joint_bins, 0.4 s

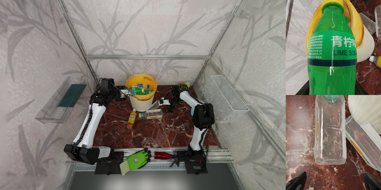R joints 11 113 91 -64 -30 -84, 365 -141 105, -5 51 -86, 99 12 1, 87. L joints -11 77 89 -50 21 74, 350 172 347, 66 -50 -57, -70 -12 -70, 53. Camera -122 68 888, 64 -1 -77, -1 -100 1

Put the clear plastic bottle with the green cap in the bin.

128 128 128 127 128 128 235 128 128 128 128 128 129 133
